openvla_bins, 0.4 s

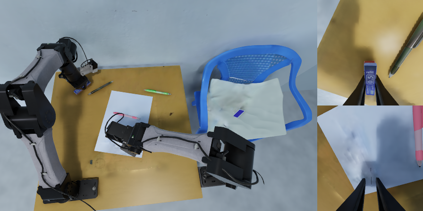R -112 157 687, -24 26 94, 47 -81 34, 25. L -373 -94 778, -5 38 92, 76 62 -21, 20. Camera 729, 5 -36 -93

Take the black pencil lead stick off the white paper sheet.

128 128 128 128 127 128 71 128 128 128 128 128 128 22
